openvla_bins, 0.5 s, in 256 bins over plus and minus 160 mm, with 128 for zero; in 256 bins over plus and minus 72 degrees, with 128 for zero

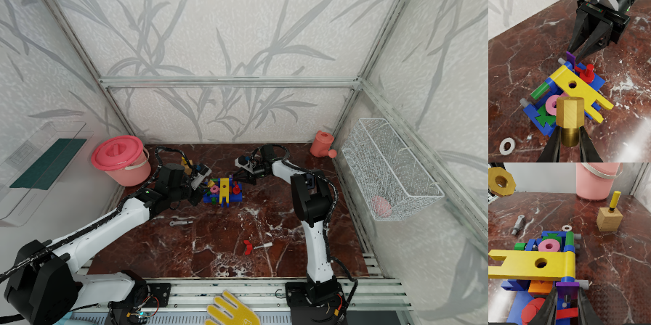R -40 67 850, -94 26 23, -6 -77 63, 21. L -151 102 738, 53 -1 85, 71 55 -44, 16. Camera 797, 0 -64 -77

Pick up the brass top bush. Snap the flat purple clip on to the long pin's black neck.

127 128 128 129 127 128 101 128 128 128 128 128 128 0
